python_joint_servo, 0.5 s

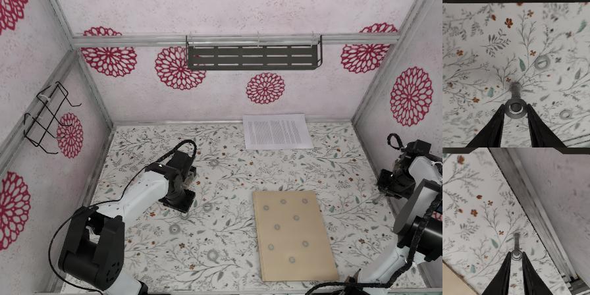R joints -33 106 79 -51 -1 0, 332 -512 77, 19 -11 -98, -53 -85 -1, 18. L joints -21 91 63 -52 0 1, 288 191 81, 16 -6 -98, -38 -93 0, 36. Camera -123 56 882, 64 0 -77, -1 -100 -1
right.servo_j([-0.576, 1.857, 1.386, -0.888, -0.014, -0.003])
right.gripper.move(0.018)
left.servo_j([-0.372, 1.596, 1.096, -0.905, 0.004, 0.011])
left.gripper.move(0.036)

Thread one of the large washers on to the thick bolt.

right.servo_j([-0.573, 1.881, 1.384, -0.884, -0.008, 0.000])
right.gripper.move(0.012)
left.servo_j([-0.371, 1.622, 1.090, -0.898, -0.004, 0.014])
left.gripper.move(0.029)
